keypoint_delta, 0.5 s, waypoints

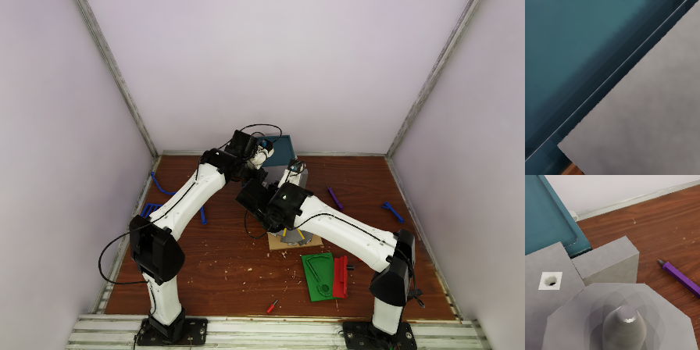R 90 587 442, 35 45 82, 91 3 -41, 34. L -11 640 529, 39 79 47, 76 1 -65, 0. Camera 874, 0 77 64, 100 0 0

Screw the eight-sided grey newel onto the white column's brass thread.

R490507505552498479488495504 L500500500
